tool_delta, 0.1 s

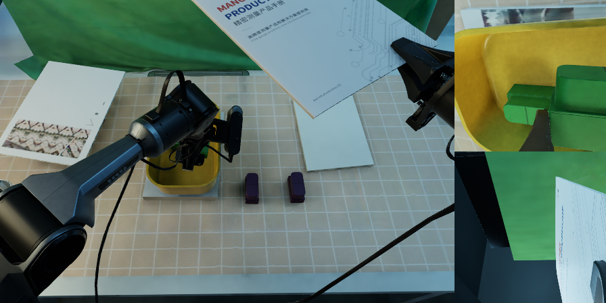R 221 301 330, -52 -2 85, -5 100 -1, 4. L -73 599 388, -8 94 34, -13 33 -93, 65. Camera 732, 0 86 52, 100 1 0

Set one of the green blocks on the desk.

R500500500500500500496 L512508468508510497484
